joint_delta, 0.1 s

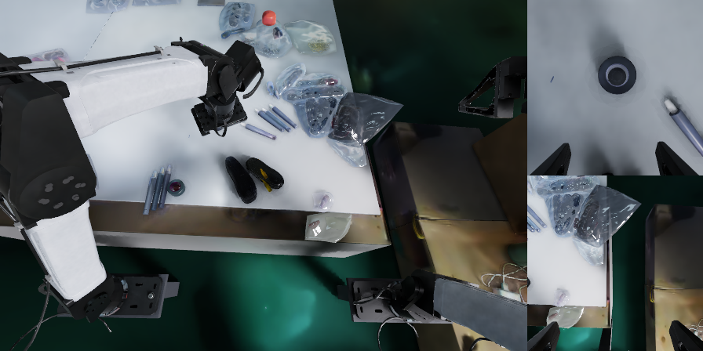R joints -13 76 98 -85 -6 -12, 270 -352 315, 47 1 -88, 0 -100 -1, 95. L joints -33 121 98 -55 -22 -58, 413 112 87, 36 20 -91, 46 -89 -2, 72. Camera 33 -5 548, 44 -1 -90, 2 -100 2

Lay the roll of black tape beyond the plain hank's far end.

L519536539508514533501
